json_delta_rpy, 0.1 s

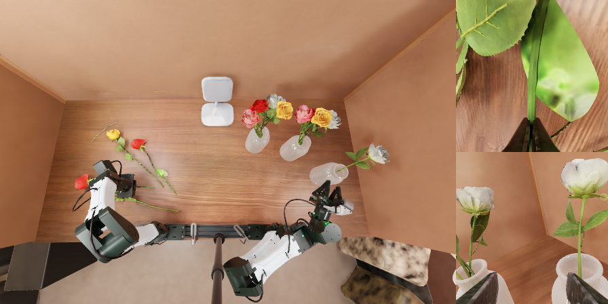R 204 -440 274, 89 -46 1, -44 -86 -24, 50. L 202 403 48, -1 -1 -100, 100 8 -1, 5. Camera 149 -7 998, 24 -4 -97, 1 -100 4

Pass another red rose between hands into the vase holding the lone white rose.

{"right": {"position": {"x": 6.5, "y": 13.6, "z": 5.8}, "rotation": {"roll": -0.5, "pitch": 0.1, "yaw": 2.5}, "grip": 0.55}, "left": {"position": {"x": 14.3, "y": -6.5, "z": 5.0}, "rotation": {"roll": 1.6, "pitch": -2.7, "yaw": -4.3}, "grip": 0.00}}
